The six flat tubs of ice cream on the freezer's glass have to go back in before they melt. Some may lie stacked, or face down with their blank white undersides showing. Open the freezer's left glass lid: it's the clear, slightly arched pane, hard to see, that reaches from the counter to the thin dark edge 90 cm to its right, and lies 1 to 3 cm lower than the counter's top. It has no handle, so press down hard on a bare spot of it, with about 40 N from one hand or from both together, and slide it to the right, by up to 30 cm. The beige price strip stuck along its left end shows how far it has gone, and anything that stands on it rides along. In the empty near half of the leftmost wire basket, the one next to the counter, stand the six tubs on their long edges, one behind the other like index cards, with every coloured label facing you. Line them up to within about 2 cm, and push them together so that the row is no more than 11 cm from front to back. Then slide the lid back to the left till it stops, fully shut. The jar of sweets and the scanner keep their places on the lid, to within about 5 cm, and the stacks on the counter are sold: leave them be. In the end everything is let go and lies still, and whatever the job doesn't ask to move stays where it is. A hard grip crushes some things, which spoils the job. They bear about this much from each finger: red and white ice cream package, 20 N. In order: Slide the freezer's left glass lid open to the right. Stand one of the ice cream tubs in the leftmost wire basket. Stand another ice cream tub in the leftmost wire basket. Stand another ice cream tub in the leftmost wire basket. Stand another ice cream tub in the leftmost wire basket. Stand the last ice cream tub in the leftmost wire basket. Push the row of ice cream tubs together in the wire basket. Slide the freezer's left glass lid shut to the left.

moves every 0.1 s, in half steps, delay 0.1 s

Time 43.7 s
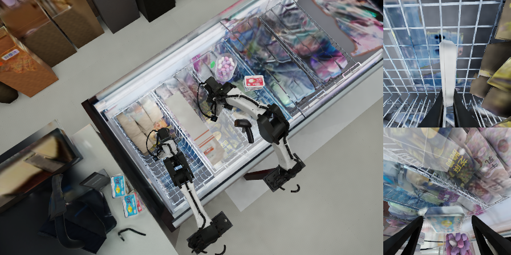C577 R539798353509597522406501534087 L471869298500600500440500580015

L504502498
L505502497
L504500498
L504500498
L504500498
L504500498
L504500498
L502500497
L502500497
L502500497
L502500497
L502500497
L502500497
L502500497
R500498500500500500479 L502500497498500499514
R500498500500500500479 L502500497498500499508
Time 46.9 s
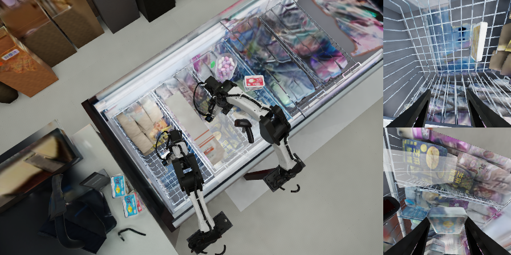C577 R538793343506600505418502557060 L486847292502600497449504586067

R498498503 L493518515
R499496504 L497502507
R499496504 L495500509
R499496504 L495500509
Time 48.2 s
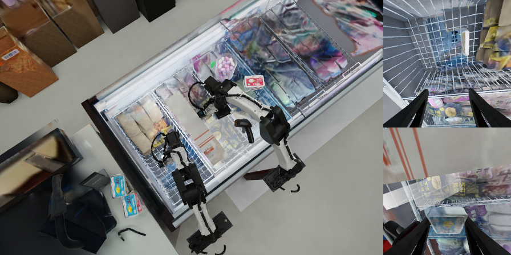C577 R531790331491598481463515592060 L487820282501600504456497590071

R446448398432594505500 L516328461539574490500
R450444399429592499500 L519326464544586489500
R453442398424592496500 L523326468547592489500
R458442399419588489500 L540332473550598489500
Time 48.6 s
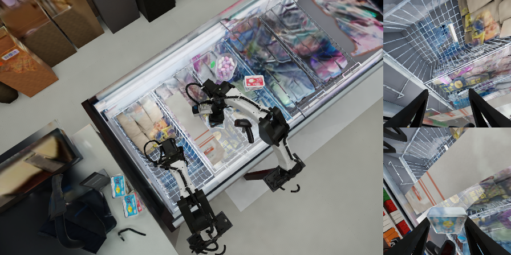C577 R524787319478589461506541591060 L487794278509597523489478597071

R456436401419584486500 L554340474550602489500
R458432412422576486500 L580356500554606487500
R460432419426570487500 L597364526560606489500
R464434436439554492500 L618388548563602489500
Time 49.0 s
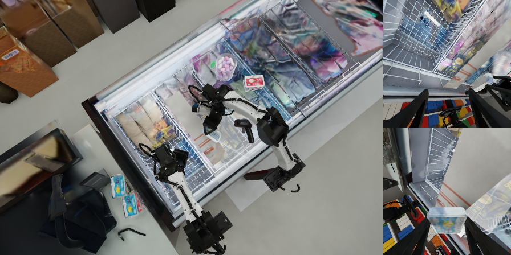C577 R520785307468575443543565562060 L495776276529590534531458585071

R468436451454542499500 L635406562563598489500
R468438469474526507500 L622440562553576491500
R472442480486516512500 L597470557543554491500
R474446487493508515500 L567506551531530494500
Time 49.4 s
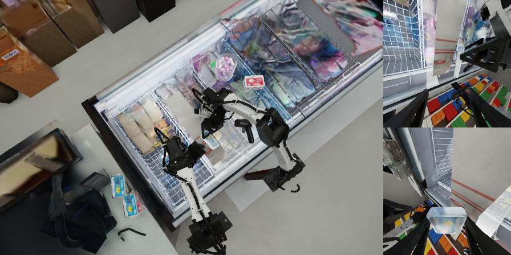C577 R519783303463568436558570542060 L514768283548581534558441557071

R479450488495504516500 L548530552524516496500
R480452489497502516500 L538538546518508497500
R483452489499502517500 L530532542515504497500
R485458490499500514500 L515512535515500497500
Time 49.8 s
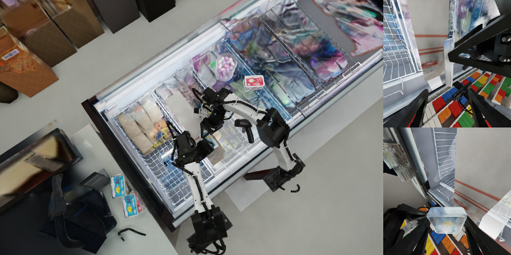C577 R517781302460566436557572540060 L522775287552579533561439550071

R489472494498500512500 L506498528515500497500
R494492498 L501492521515498497500
L502492517512500497500
R500504503 L503492512511500496470
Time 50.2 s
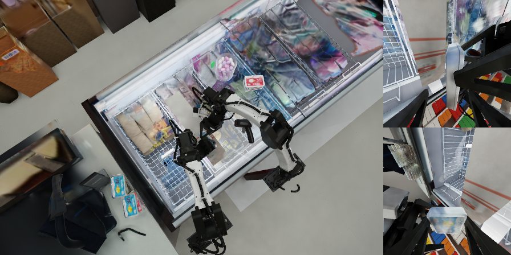C577 R516776301457563436553576539060 L522776290551578535561438549071

R502506501 L503490512511500496470
R502506501 L504490508510502498485
R502506501 L502490507507500498500
R502506501 L502490504
